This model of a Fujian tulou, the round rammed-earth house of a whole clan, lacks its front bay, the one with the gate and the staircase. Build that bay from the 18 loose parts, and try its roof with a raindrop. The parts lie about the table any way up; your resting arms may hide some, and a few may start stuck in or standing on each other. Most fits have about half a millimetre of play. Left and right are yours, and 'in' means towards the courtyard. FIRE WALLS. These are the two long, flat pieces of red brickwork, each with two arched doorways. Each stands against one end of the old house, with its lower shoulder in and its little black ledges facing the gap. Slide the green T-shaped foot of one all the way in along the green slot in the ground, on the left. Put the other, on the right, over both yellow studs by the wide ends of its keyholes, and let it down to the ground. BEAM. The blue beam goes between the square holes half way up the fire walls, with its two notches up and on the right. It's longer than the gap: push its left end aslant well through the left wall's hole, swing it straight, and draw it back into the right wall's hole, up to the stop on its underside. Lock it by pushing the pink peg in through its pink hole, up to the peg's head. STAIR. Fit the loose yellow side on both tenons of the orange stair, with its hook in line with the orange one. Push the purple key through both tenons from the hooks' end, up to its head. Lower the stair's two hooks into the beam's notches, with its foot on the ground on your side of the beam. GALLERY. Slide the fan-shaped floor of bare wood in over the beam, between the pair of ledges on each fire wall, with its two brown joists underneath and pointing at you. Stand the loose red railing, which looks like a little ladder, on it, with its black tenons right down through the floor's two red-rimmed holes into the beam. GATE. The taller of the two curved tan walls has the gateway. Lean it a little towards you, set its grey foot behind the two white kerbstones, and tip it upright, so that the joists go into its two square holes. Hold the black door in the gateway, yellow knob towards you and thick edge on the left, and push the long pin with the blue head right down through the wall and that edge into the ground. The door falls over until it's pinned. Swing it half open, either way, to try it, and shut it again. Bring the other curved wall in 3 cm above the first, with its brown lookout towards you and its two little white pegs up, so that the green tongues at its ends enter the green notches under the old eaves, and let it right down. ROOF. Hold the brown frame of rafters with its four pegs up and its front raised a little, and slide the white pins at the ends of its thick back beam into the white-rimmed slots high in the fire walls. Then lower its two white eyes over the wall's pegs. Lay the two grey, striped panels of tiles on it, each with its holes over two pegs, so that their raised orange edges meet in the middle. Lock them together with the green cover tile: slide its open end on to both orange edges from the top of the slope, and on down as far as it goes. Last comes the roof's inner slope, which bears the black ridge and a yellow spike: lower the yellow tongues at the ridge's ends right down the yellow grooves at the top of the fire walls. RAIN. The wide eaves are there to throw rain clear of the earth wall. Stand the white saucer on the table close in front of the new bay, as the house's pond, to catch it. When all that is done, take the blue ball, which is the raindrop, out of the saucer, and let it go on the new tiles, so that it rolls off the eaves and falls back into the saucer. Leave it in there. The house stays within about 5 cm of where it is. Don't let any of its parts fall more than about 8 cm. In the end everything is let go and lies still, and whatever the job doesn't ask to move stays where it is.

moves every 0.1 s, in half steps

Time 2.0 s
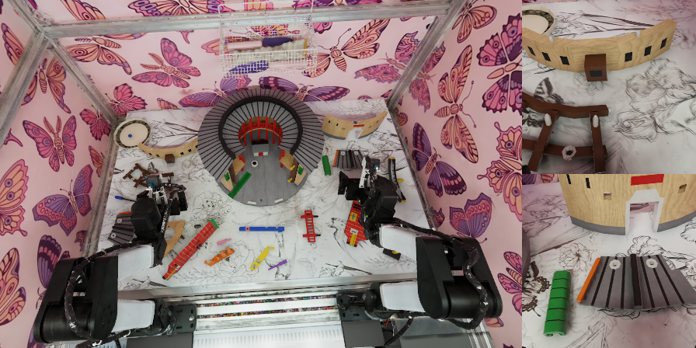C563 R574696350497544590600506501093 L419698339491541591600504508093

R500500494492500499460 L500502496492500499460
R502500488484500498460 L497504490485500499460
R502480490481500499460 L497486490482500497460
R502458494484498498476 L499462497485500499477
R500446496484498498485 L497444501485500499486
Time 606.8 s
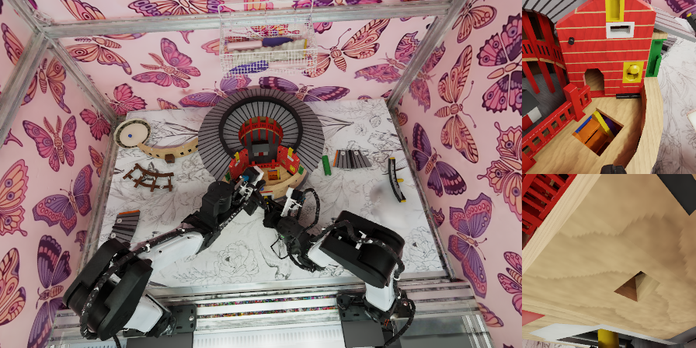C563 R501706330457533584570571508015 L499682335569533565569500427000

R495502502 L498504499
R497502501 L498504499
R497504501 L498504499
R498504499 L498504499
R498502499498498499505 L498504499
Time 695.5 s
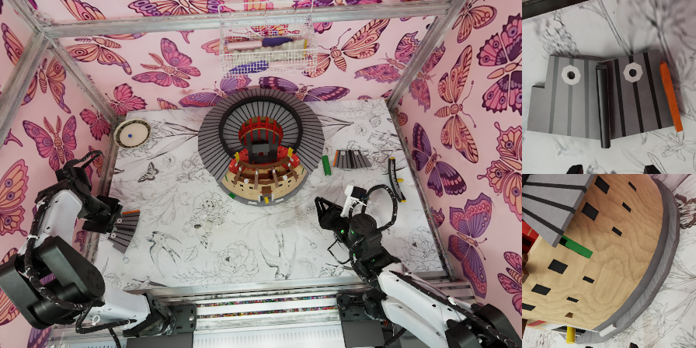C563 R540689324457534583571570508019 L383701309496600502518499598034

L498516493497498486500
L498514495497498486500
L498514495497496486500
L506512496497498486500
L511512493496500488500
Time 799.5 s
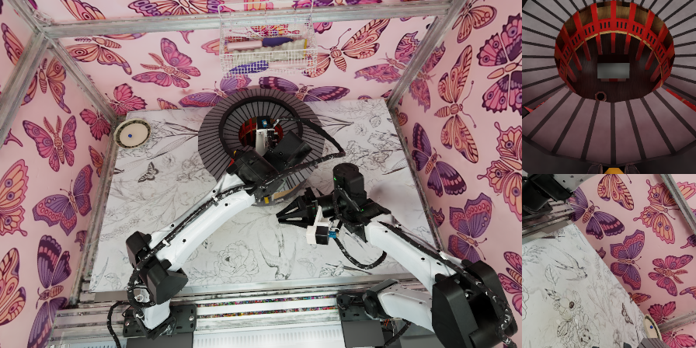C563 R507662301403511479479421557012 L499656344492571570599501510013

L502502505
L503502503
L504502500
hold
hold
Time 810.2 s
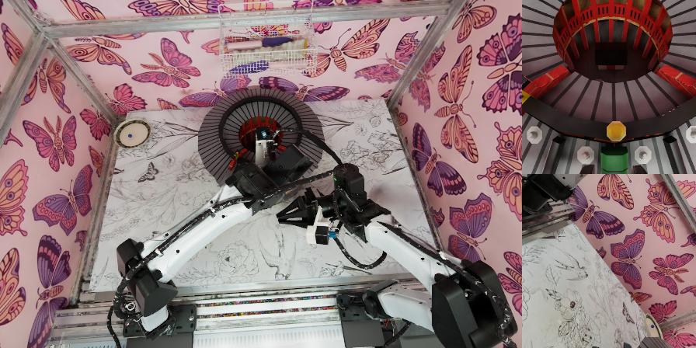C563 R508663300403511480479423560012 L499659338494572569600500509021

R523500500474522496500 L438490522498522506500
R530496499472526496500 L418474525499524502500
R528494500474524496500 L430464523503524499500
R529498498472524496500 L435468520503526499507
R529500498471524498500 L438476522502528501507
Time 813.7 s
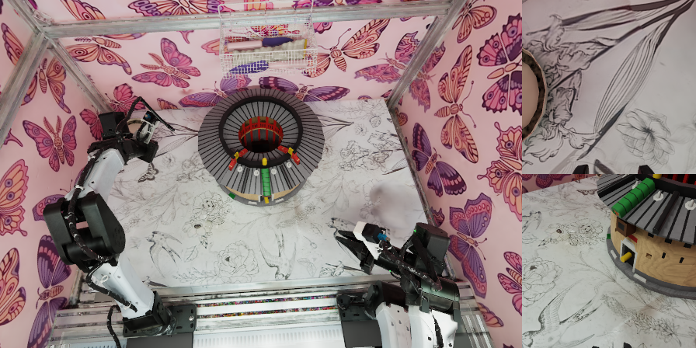C563 R546667292421535550554499584012 L402693376507581559590520462028

R503490493 L440534540503520499500
R498494493 L441534538501520498500
R498492495 L445532533501518498500
R499490497 L455528530501516496500
R499490497 L464524523501514496500
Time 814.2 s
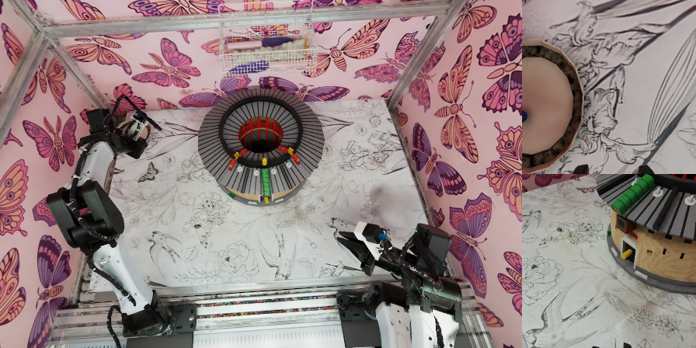C563 R546667291421536550554500584012 L389700383508582557587522457028

R498492499 L471520519502512494500
R498494499 L484512513502510494500
L488512510504508495500
L489510511504508495500
L487510512505508493500
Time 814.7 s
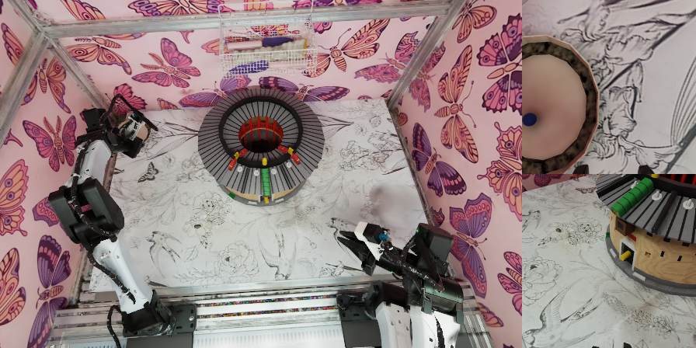C563 R546666291422536551554499584012 L385702385508582557586523455028

L484512513505508493500
L483512511503508493500
L486512510502508494500
L488512510502508494500
L493510506503508493500
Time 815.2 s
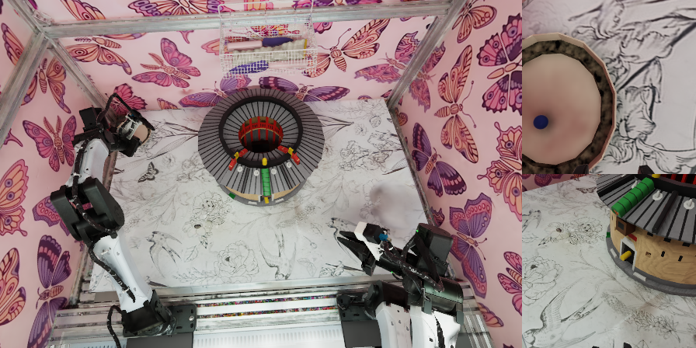C563 R546666291422536550554499584012 L382704387508582557586524454028

L499508504503506493500
L499506502503506493500
L501506503505506493500
L501504503505506493500
L501504503505506493500
L501506503503504493500
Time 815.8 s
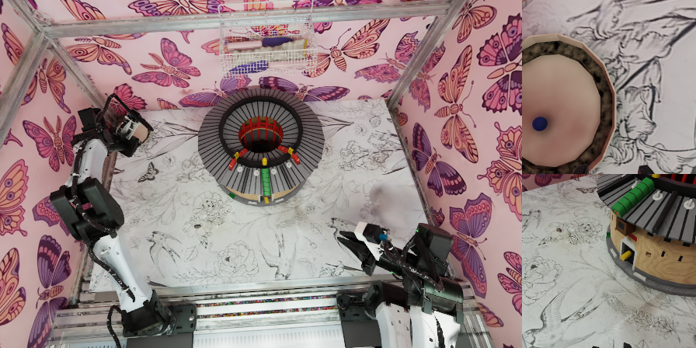C563 R546666291422536550554499584012 L382704387510581557585522453028

L501506503502504494500
L500504504
L500496504
L500490506
L499490504
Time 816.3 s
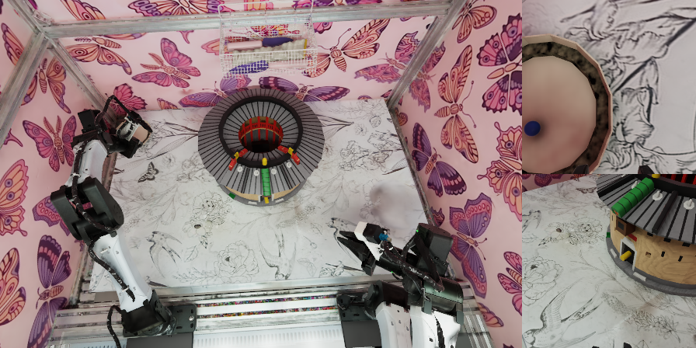C563 R546666291422536550554499584012 L382705388513581557585520451028

L497494501
hold
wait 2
L504510508
L505522515
L509534522
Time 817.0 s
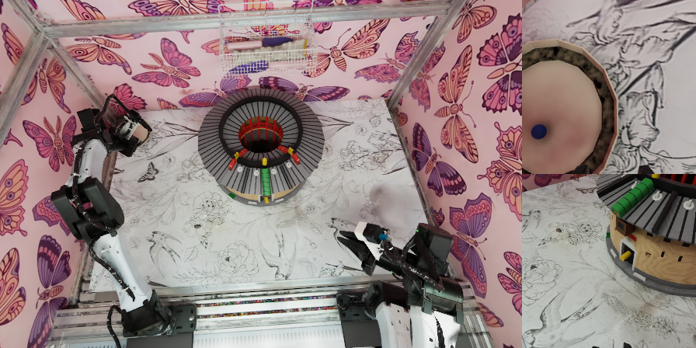C563 R546666291422536551554499584012 L381705389513580558585521452028

L512546526
L512546526
L514538526
L514526525
L511518521
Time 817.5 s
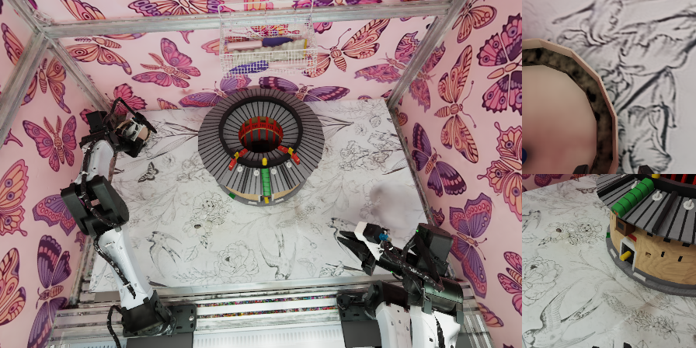C563 R546666291422536551554499584012 L382713392514581557585520451028

L508514518
L507514515
L507516511
L509516510
L508514507
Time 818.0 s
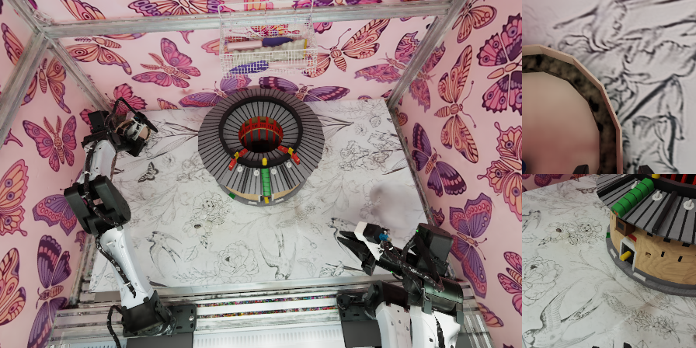C563 R546666291422536551554499584012 L382714394514580558585521451028

L508512507
L509510505
L507510505
L509510505
L507510505
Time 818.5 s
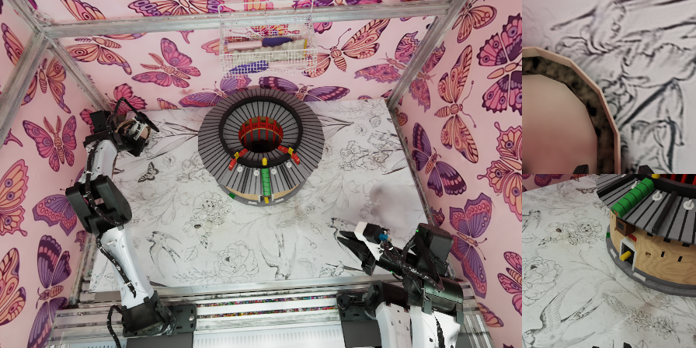C563 R546666291422536551554499584012 L383715394513581558585521451028

L503506503499498502472
L499502502499498502472
L496498500502500501490
L497498501500500500494
L497498501500500500494
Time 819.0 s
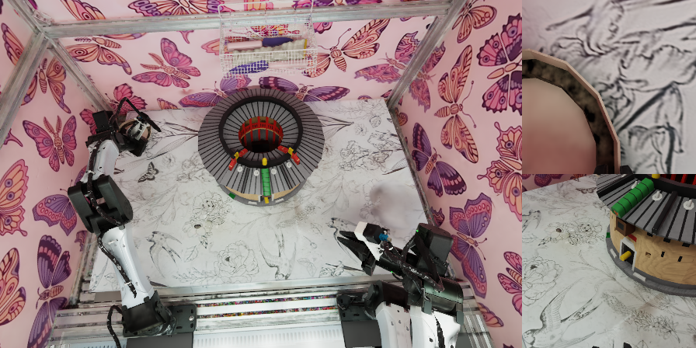C563 R546666291422536551554499584012 L383715395512581558585521452007

L498498499500500500494
L500490496
L500480494
L500472494
L500462496
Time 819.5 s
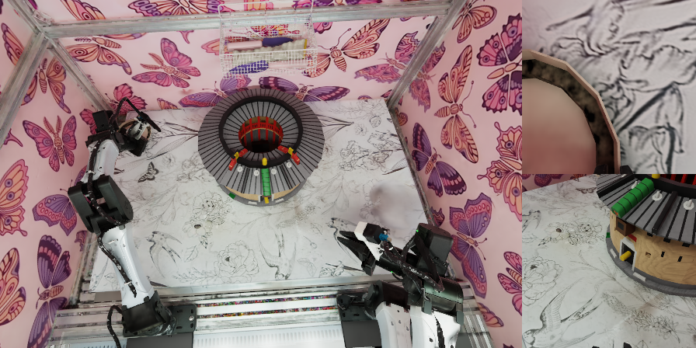C563 R546666291422536551554499584012 L383715395513581557585521452007

L499452497
L500448500
L499458497
L500468496
L500478494
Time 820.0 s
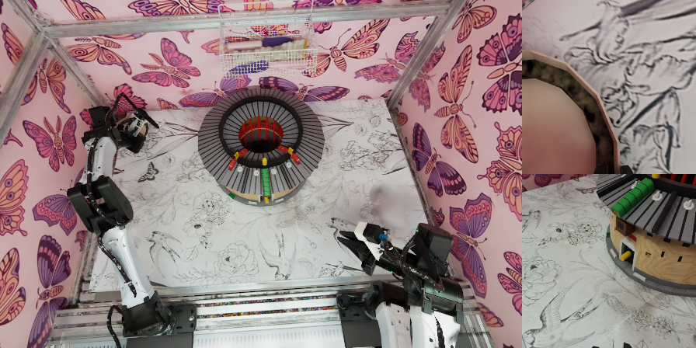C563 R546666291422536551554499584012 L383711395513581557585521452007

L501478496
L501476498
L498476499
L498476499
L499476502
